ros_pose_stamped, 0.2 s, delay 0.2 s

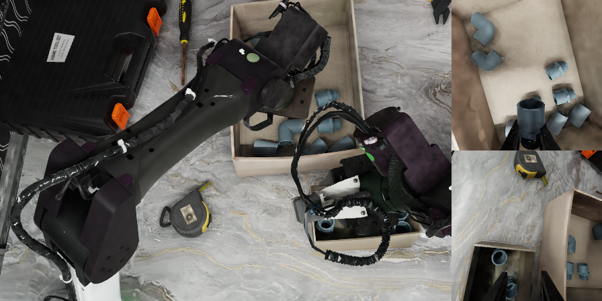R 210 -37 131, 16 58 -80, 91 23 34, 36. L 380 34 119, 37 -11 -92, -22 -97 2, 22. Camera -1 -5 868, 35 16 -92, 6 -99 -15
right_pose: {position: {x: 0.2100, y: -0.0365, z: 0.1311}, orientation: {x: -0.546, y: -0.775, z: -0.298, w: 0.108}}
right_gripper: {position: 0.0364}
left_pose: {position: {x: 0.3798, y: 0.0339, z: 0.1192}, orientation: {x: 0.974, y: -0.108, z: 0.195, w: 0.033}}
left_gripper: {position: 0.0224}

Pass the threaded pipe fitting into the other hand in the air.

right_pose: {position: {x: 0.2453, y: -0.0367, z: 0.1818}, orientation: {x: -0.259, y: -0.793, z: -0.538, w: 0.119}}
right_gripper: {position: 0.0427}
left_pose: {position: {x: 0.2934, y: 0.0148, z: 0.1570}, orientation: {x: 0.831, y: -0.502, z: 0.214, w: 0.109}}
left_gripper: {position: 0.0119}
